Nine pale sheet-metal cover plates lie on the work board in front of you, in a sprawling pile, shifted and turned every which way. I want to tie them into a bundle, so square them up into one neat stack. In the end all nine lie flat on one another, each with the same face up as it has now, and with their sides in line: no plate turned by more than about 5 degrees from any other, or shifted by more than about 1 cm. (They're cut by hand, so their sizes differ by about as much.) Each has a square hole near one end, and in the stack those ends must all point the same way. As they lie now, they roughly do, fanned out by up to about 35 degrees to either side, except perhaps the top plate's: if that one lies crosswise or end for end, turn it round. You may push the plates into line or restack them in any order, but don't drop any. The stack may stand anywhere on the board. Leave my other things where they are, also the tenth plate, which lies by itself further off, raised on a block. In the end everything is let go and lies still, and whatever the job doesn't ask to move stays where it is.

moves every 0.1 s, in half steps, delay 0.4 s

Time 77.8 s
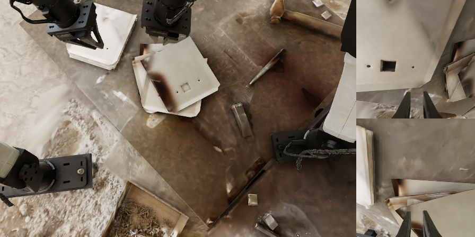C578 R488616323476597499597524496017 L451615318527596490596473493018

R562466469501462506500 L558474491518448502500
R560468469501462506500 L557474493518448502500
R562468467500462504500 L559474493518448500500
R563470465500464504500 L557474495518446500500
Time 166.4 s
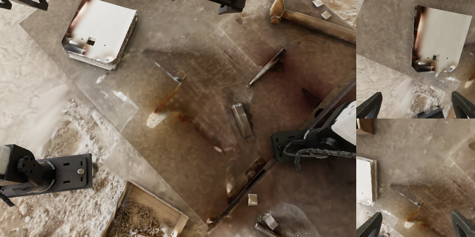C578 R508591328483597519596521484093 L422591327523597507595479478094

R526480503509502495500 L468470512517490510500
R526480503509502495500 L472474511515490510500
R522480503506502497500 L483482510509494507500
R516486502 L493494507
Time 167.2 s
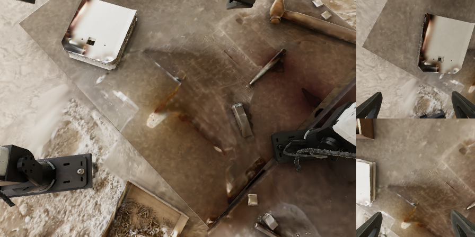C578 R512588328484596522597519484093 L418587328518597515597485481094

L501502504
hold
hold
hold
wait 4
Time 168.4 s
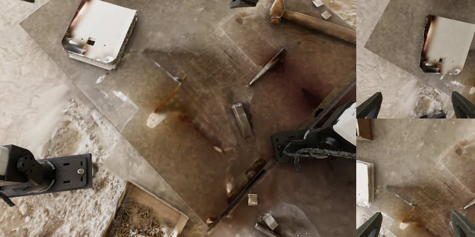C578 R513588328485596523597518484093 L417587328517597515597486482094

hold
hold
hold
hold
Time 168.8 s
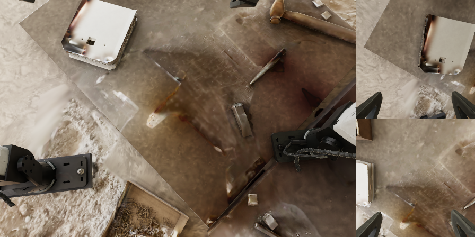C578 R513588328485596523597518484093 L417587328517597515597486482094

hold
hold
hold
hold
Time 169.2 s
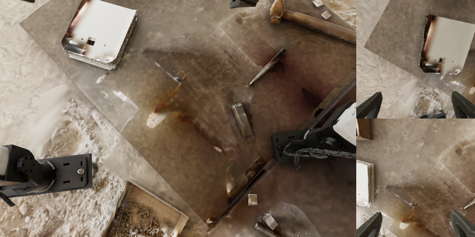C578 R513588328485596523597518484093 L417587328517597515597486482094

hold
hold
hold
hold
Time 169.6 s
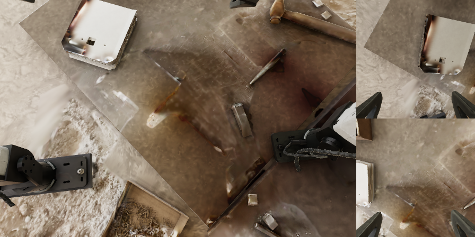C578 R513588328485596523597518484093 L417587328517597515597486482094

done
